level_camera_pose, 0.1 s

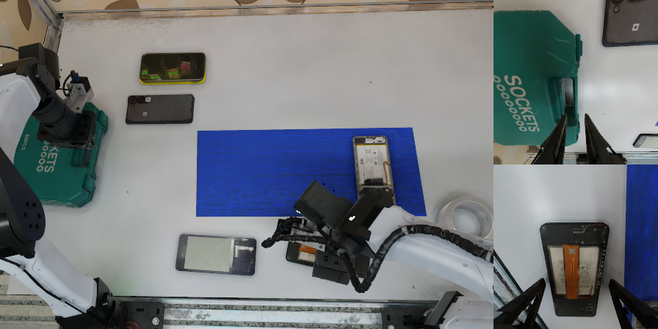R 114 827 143, -9 100 3, 23 0 97, 92. L -389 764 356, 0 100 0, 100 0 -7, 27. Camera 847, -6 93 37, 100 6 0
R528707286491600503523500597092 L403691339500600500600500493027

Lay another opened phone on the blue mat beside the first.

R529708285491600502522500597093 L403691339500600500600500493026
